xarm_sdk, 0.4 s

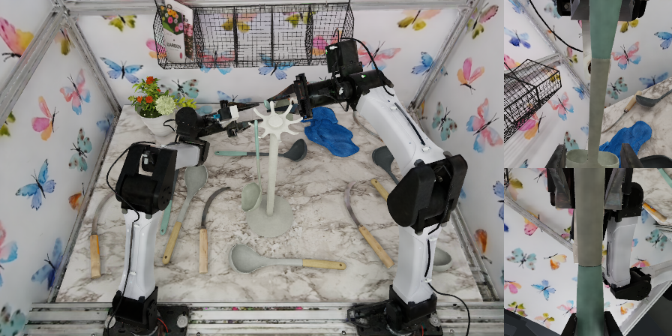R 421 -8 328, -3 97 -24, -77 -18 -61, 19. L 489 28 238, 14 -97 19, -79 -22 -57, 38. Camera -106 31 835, 56 1 -83, 0 -100 -2
right.set_servo_cartesian([421.4, -8.2, 327.9, -111.7, 49.0, -14.9])
right.set_gripper_position(174)
left.set_servo_cartesian([488.9, 28.1, 238.1, -71.7, -52.7, 173.3])
left.set_gripper_position(344)

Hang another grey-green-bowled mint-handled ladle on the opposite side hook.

right.set_servo_cartesian([421.4, -8.2, 327.9, -111.6, 48.8, -14.8])
right.set_gripper_position(0)
left.set_servo_cartesian([488.7, 5.0, 241.7, -71.5, -51.1, 170.7])
left.set_gripper_position(352)
